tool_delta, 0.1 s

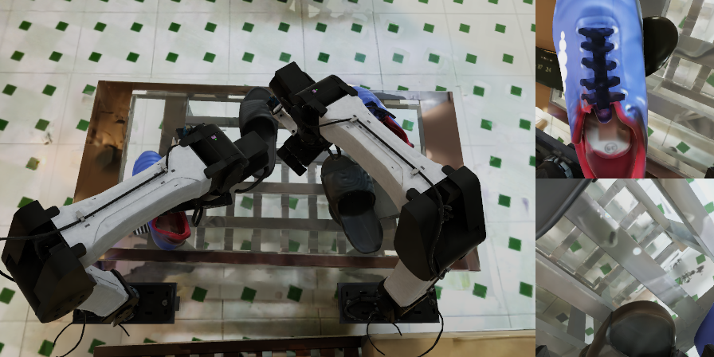R 106 737 318, 12 98 14, 71 -18 68, 94. L -153 710 199, -43 90 8, 88 40 26, 93. Camera 850, 1 95 32, 100 -1 0

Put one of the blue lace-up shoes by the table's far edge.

R459518488520495453501 L475495515519514493501
